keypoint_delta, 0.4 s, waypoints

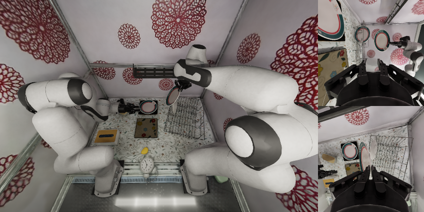R 166 524 603, -12 99 13, 98 13 -14, 5. L -182 692 544, 100 5 1, 5 -100 0, 35. Camera 896, 0 77 64, 100 0 0

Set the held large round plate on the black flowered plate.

R484584469399451479383468485 L500500500500500500500500500
